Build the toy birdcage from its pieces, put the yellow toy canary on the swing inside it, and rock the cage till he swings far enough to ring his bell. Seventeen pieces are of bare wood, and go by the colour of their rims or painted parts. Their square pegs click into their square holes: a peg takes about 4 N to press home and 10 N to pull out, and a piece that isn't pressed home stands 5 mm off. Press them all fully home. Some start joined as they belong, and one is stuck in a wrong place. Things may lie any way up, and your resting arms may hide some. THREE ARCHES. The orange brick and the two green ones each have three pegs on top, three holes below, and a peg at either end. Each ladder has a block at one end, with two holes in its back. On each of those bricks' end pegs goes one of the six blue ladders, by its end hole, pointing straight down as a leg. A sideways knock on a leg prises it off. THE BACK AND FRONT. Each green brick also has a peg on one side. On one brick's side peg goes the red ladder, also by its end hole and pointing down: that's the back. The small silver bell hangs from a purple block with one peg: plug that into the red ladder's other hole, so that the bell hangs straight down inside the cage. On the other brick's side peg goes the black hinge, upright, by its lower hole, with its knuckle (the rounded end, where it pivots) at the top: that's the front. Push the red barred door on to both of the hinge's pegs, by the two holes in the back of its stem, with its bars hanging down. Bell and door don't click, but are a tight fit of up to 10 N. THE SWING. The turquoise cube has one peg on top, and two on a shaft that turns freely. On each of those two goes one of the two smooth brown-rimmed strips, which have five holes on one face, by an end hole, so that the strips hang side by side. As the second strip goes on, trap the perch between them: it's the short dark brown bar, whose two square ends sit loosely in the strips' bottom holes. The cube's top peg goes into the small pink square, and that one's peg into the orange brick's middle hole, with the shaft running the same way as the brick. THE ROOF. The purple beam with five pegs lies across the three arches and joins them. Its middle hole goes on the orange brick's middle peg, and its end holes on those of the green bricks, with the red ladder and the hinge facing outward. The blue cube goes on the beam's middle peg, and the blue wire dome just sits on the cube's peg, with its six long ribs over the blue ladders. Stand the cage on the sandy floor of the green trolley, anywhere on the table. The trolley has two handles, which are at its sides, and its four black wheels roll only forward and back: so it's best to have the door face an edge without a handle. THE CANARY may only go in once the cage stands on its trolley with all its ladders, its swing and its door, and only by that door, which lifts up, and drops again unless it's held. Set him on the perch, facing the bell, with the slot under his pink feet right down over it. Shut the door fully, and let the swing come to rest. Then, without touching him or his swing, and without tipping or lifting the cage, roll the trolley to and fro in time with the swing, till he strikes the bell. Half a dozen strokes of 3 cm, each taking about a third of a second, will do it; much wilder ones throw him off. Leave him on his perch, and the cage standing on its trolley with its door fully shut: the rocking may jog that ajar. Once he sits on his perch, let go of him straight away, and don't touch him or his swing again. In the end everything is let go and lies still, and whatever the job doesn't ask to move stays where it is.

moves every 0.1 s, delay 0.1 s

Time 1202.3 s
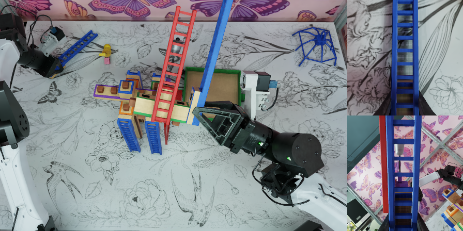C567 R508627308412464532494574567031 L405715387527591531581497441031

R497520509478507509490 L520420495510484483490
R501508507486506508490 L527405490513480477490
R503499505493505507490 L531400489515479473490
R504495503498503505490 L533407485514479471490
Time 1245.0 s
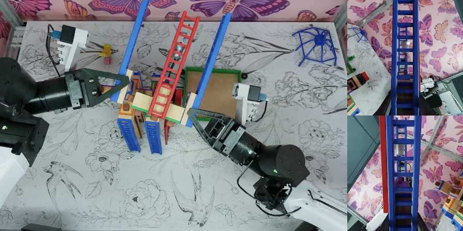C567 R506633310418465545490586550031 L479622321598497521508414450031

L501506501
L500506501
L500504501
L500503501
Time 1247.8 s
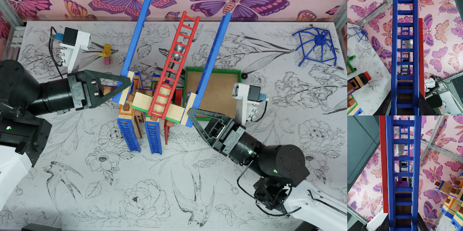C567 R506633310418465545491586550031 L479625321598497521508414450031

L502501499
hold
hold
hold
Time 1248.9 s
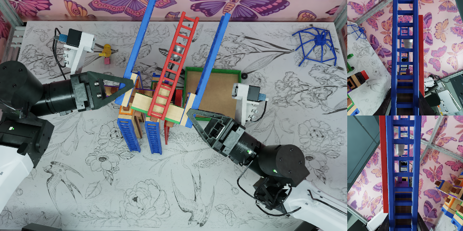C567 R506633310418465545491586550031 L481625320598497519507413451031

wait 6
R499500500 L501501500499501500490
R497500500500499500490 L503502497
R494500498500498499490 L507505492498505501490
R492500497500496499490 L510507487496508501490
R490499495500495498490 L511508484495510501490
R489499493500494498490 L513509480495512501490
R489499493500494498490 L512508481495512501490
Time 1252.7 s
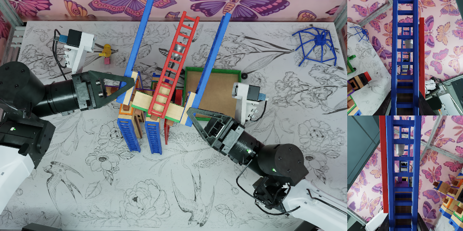C567 R506634311418466546491587549031 L481626322597497522509413452031

R498497499 L502497496
R498497499 L502497496
R499497500 L502497497
R499498500 L501498497
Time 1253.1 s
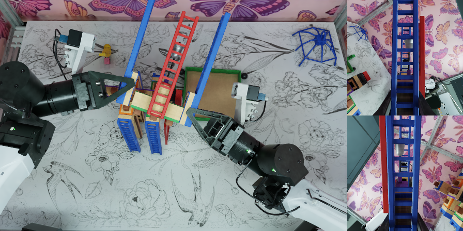C567 R506634311418465546491586550031 L481625321598497521508413452031

L501500498
hold
hold
hold
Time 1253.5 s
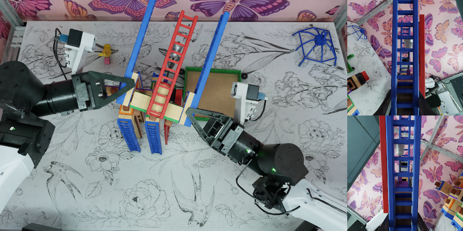C567 R506633310418465545491586550031 L481625321598497520507413451031

hold
hold
L500501500500500500507
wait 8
R500501500 L501501499
R499501499 L502502498499501500500
R496501497500498499490 L505505493497504501500
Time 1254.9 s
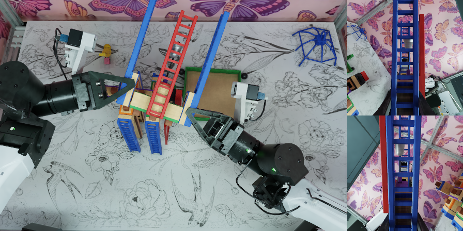C567 R505633310418465545491586550031 L481625320598497520507413451031

R493502495500496498490 L508509488495508501500
R491502493500494498490 L510511483494511502500
R489502491500493498490 L512513479492513502500
R490502492500493498490 L511513480492513502500
R490502493500494498490 L511513480492513502500
R490502492500494498490 L511513480492513502500
R490501492500494498490 L511513480492513502500
R493501495500495498490 L508509485494509501500
R496501497500497499490 L505506491496506501500
R498501499500499500490 L502504496498503500500
R500500501500500500490 L500501499499500500500
R502500502500501500490 L499499502500499500500
R503500502 L497498504500497500500
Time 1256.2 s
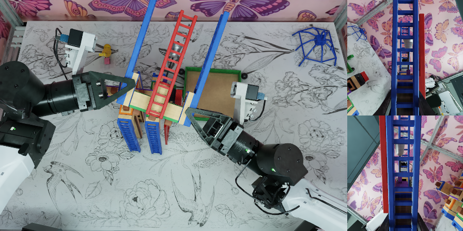C567 R505633310418465545491586550031 L481625321598497520507413451031

R504500503500502500490 L496497506501496499500
R504500503 L495496507501495499500
R504500503 L496496507501495499500
R504500503 L496497507501495499500
R502500502 L497498504500497500500
R501501501500500500490 L499500502500499500500
R500501500 L500501500499500500500
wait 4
R500501500500500500525
R500501500500500500525
R500501500500500500522
R500506500 L497499505500497500500
R500509500498499497500 L495498508501495500500
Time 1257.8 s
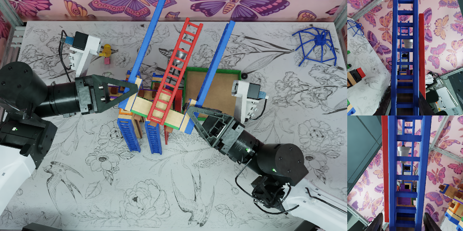C567 R506631310419462545489585552054 L483626318599498515505413452031

R500509500498499497500 L495497508501495499500
R500509500498499497500 L496497507501496499500
R499509500497499497500 L497497505501497499500
R499508500498499498500 L498497504502497500500
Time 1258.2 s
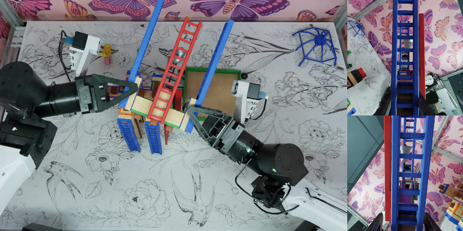C567 R505631311419463545490585552054 L482626319599498517506412453031

R500507499 L499497502
R501504499 L499497501
R500502499 L499498500
L500498499
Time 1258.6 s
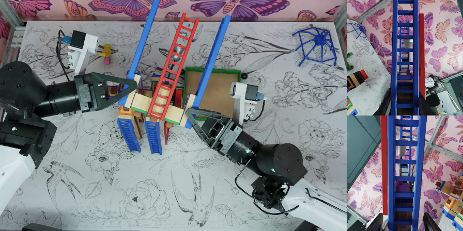C567 R505633310418465545491586550054 L482626320598498519507412453031

L500498499
L500498498
L500498499
L500498499
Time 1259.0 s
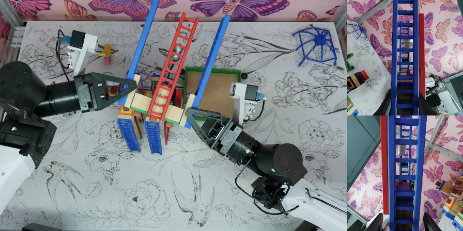C567 R505633310418465545491586550054 L482626320598498519507413452031

L500498499
L500498499
L500498499
L494495501501499499490
L489491503502496499490
L484488505503494499490
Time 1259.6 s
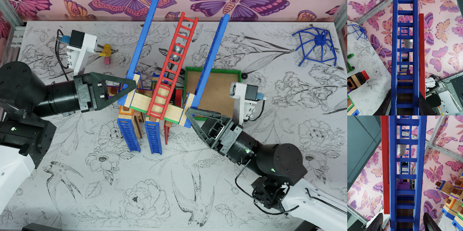C567 R505633310418465545491586550054 L481626321598498520508413451031

L483485504504494499490
L478483505505492499490
L474481506505491499490
L464477508507487500490
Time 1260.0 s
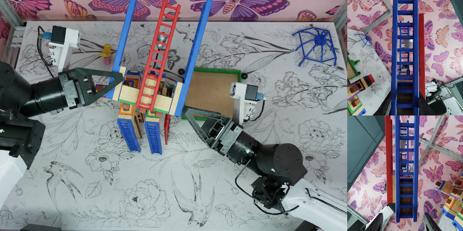C567 R505633310418465545490586550054 L474622323596496529512415449031

L456474509508484500490
R513506494 L448474509508480501490
R526512487 L444476509507479501490
R527526487503501487500 L442484511504478501490
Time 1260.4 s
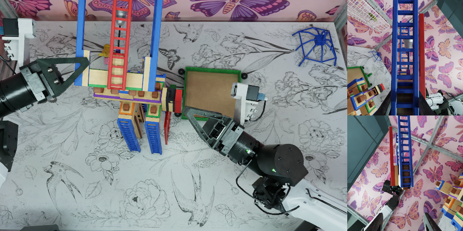C567 R507635310418465546491586550054 L458615327588493547523420445031

R519532488506501475500 L440492513502478500490
R495525507511501463500 L442507517497480499490
R475525523511500454500 L444517520494482498490
R460515538513497450500 L453528523491487496490
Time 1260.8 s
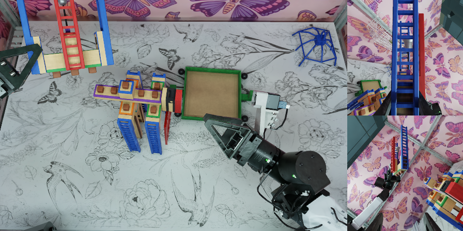C567 R514637308415476547509581558054 L438612332573492568538422450031

R457511542514495449500 L459538526488490494490
R457513537516491449500 L469541523488494494490
R459514532517487450500 L476540518489496494490
R459519523517481450500 L487528511493498496490
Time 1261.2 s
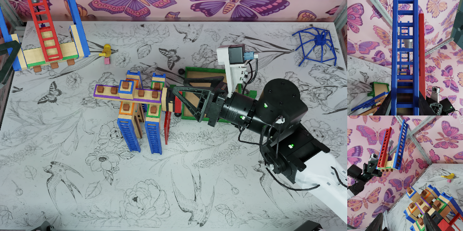C567 R500632325411508544540560569054 L425620339564496577539416463031

R462523516517477451500 L494518506496499498490
R468529505516473453500 L499510503
R474534496516469454500 L499508502
R482540486514466457500 L499508502
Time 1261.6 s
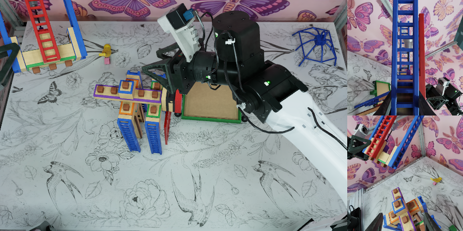C567 R486631336414538532544526586054 L423624340563498578538414467031

R489543479513464459500 L499508502
R491549476508471468500 L499508502
R490550476503478476500 L500507502
R495541478499486483500 L500504502
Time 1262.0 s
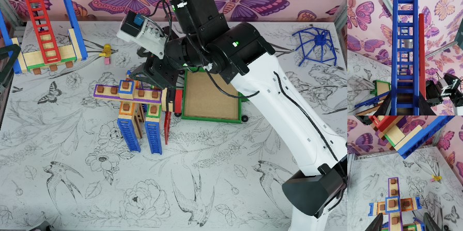C567 R479638336423562516522501598054 L423625341563498578538413468031

R498525486499491490500
R501510491500495494500
R501503493500496497500
R500502494500497497500
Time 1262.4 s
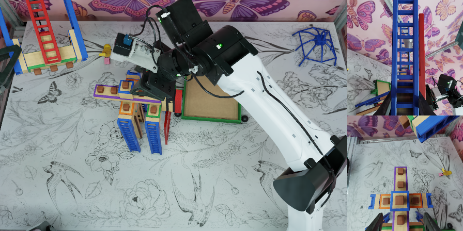C567 R478646333428569510514500599054 L423626341563499578538413468031

R500502494499497498500
R499504495499498498500
R499506495
R498506497
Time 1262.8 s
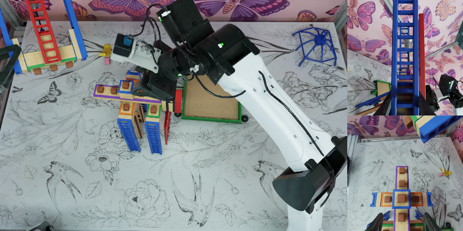C567 R478645332429570509512499599054 L423626341562498578538413468031

R499503498
hold
hold
hold
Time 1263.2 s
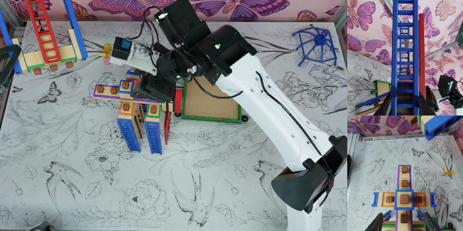C567 R478646331430571508511500599054 L423626341562498578538413468031

hold
R493507502
R487513503
R481519504
R478524504
R484518505
R485514506
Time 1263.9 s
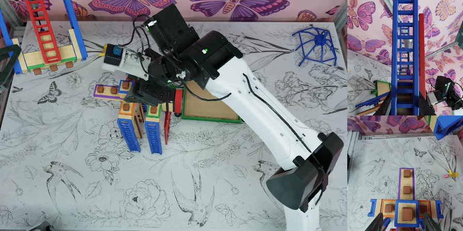C567 R473652331430571506509500600054 L423626341562498578538413468031

R486510507501503502500
R486511506500503502500
R489510505
R490510505
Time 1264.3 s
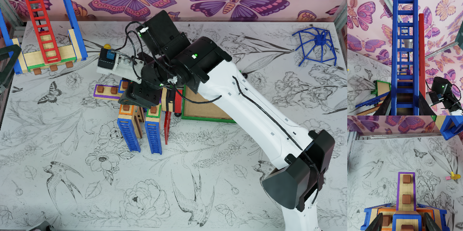C567 R470655332430571507510500600054 L423626341562498578538413468031

R491508505
R491508504
R491509503
R491510503
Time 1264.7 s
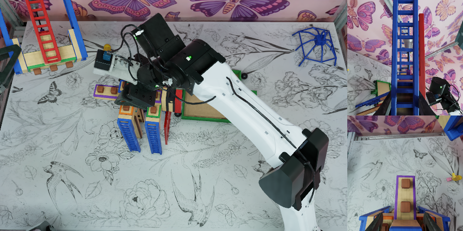C567 R467657332430571508510499599054 L423626341562498578538413468031

R491510504
R493508504
R496506504
R497503503
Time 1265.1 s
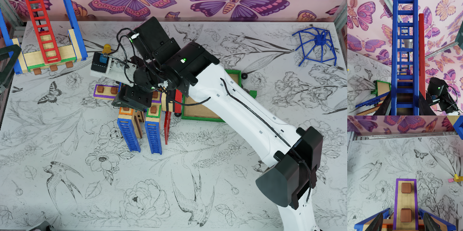C567 R466659332430571507510500599054 L423626341562498578538413468031

R498502503
R498502503
R498502503
R499502502
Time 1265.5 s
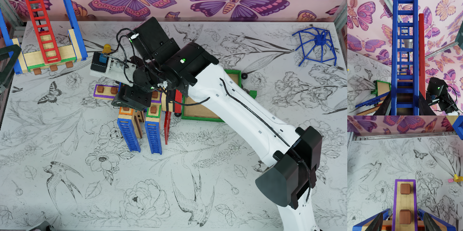C567 R465659333430571508511500599054 L423626341562498578538413468031

R499502501
R500502501
hold
hold
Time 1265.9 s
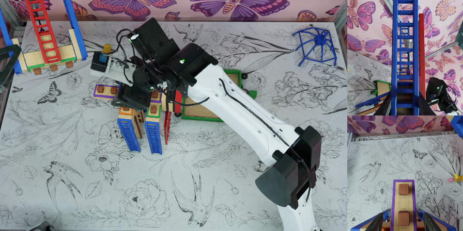C567 R465660333430571508512500599054 L423626341562498578538413468031

hold
R500500500500500500460
R500500500500500500460
R500500500500500500464
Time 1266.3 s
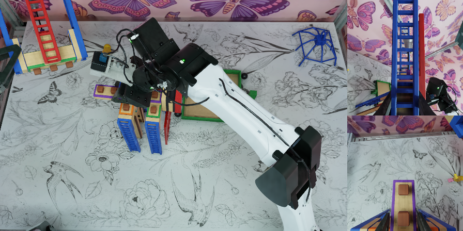C567 R465660333430570508512500599033 L423626341562498578538413468031

R500500500500499500470
R500500500500500500470
R500500500500500500470
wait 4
R500496500
R500492500
R501488500
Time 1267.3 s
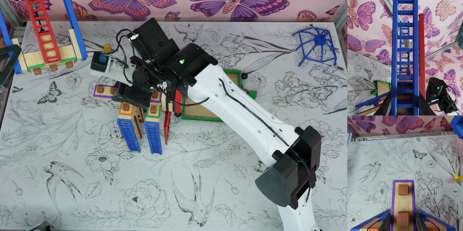C567 R465660333430571508512500599031 L423626341562498578538413468031

R501484500
R502485499
R502485498
R503485498
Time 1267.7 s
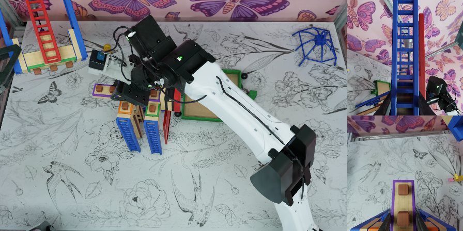C567 R464660334430571508512501599031 L423626341562498578538413468031

R503485498
R502485498
R502485498
R502485499
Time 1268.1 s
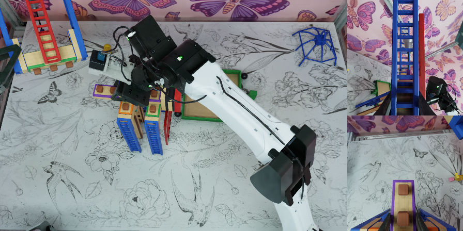C567 R465660333431572507512502599031 L423626341562498578538413468031

R501485499502500502490
R499486500503500503490
R498487502503500504490
R497487502503500504490
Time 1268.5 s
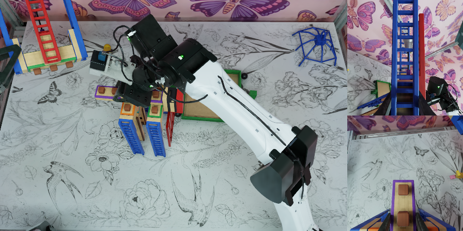C567 R466659333432573506512503599031 L423626341562498578538413468031

R497488502503500504490
R497488502503500504490
R497488502503500504490
R498490501502500503490
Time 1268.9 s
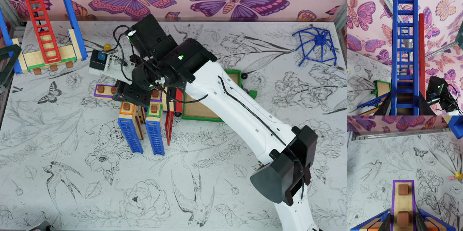C567 R465659333431572507512502599031 L423626341562498578538413468031

R500491500
R501493498
R501493498
R501494498
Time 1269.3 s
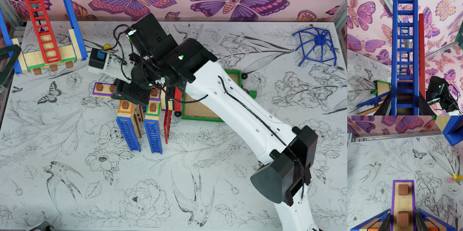C567 R465658334430571508513501599031 L423626341562498578538413468031

R501497499
hold
R500502499
R500502500
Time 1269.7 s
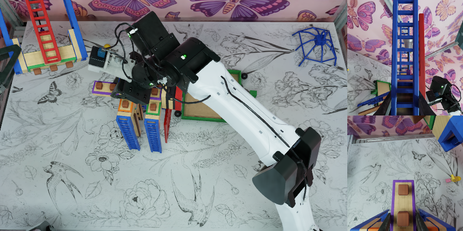C567 R465656333430571509513500599031 L423626341562499578538413468031

R500502500
R500502500
R500502500
R500502500
R500503500
R500503500
R500502500
R502493498500503499490
R504484496500507499490
R511481490499516500490
R518479484500524500490
R529483475499535502490 L514506497493503494490
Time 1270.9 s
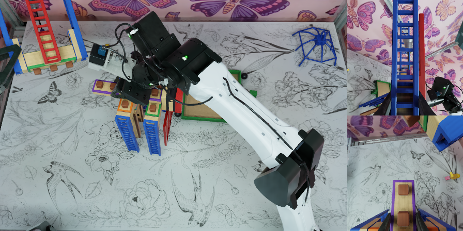C567 R467654332431571512520502598031 L423626341562499578538413468031

R533487474499543503490 L528513494486505489490
R535493480499550504490 L545521492475508483490
R535496488500555505490 L556526489467510479490
R536499494500557505490 L558528491460511478490
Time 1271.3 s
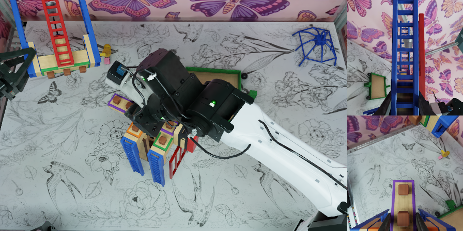C567 R477649317439572533551505586031 L432629340568503574528407478031

R540501496500559505490 L556530495456511479490
R545502496500560504490 L555527498453511481490
R551505495499560503490 L555524501453512484490
R557509493499561501490 L558525500451512487490
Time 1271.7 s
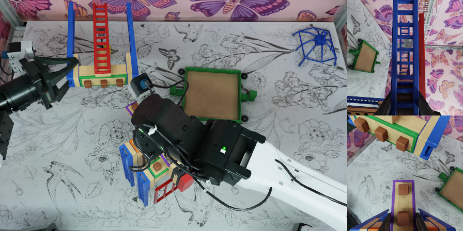C567 R485648309456571555584512552031 L451638339579518558511402516031

R561511492499561499490 L560525498451513489490
R562507493501559498490 L563526495450512492490
R559503494503557497490 L564526493451512494490
R553504497506550495490 L562526489453511498490
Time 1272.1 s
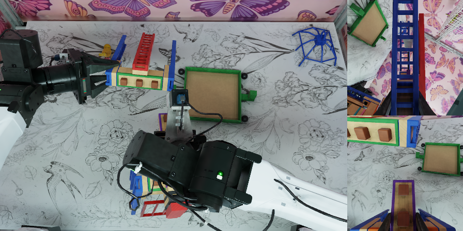C567 R498649303484575565598518503031 L472646340588533533510418557031

R550504497508543492490 L558526485455511500490
R540503501509530490490 L553525480458510502490
R529500504509519489490 L550524477460509503490
R520498507509510489490 L547524472461508505490
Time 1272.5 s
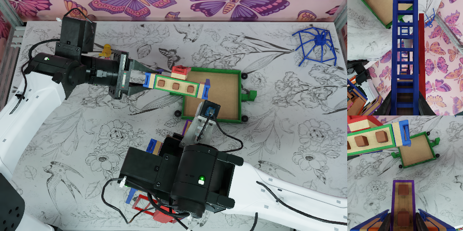C567 R507650299506577564592520467031 L491655338590544507520446582031

R515498509509506488490 L546524470462508506490
R512499509509503488490 L541523469465507507490
R511499509509502488490 L537522468467506508490
R509498509508501488490 L529523470471505508490
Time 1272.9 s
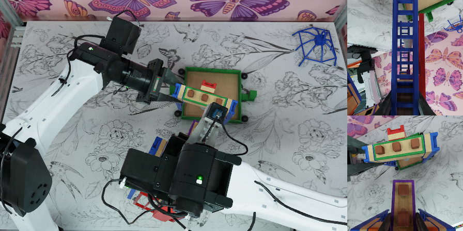C567 R509650299511576564590520461031 L507663332585550485532474591031

R508497508507501491490 L523525473475504507490
R507495506506500493490 L512523480481502505490
R506494505505500496490 L505519486486501503490
R504494503504500498490 L500510489489500501490
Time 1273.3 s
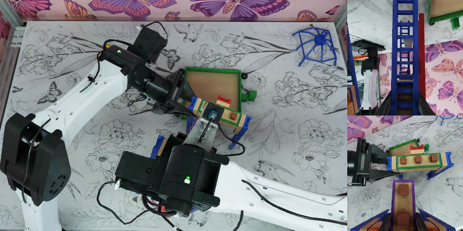C567 R510651301517572567591515461031 L514671326581552473537491593031

R502496502 L500506490490500500490
R511501504500500495490 L500506489490500500490
R521504507498500491490 L500505490491500500490
R529510513497500488490 L500504490491500500490
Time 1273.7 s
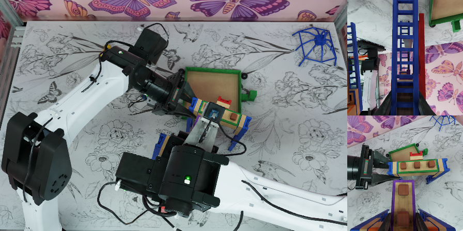C567 R511650301519570569591513462031 L514672326581552473536492593031

R536514518496499486490 L499504489491500500490
R531512521496499489490 L500502490492501500490
R521509521498498495490 L500502491493501500490
R509505513499497498490 L500501493495501500490
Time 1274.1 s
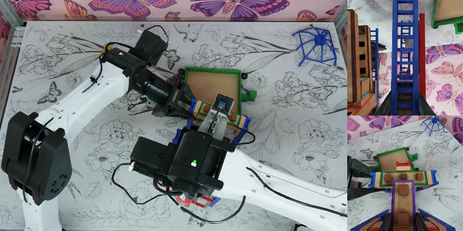C567 R521654307529569566591501459031 L514673325581552471536496593031

R503504506499497500490 L500500495496501500490
R502501502499497500490 L501500496
R502501500 L501500498
R504501500
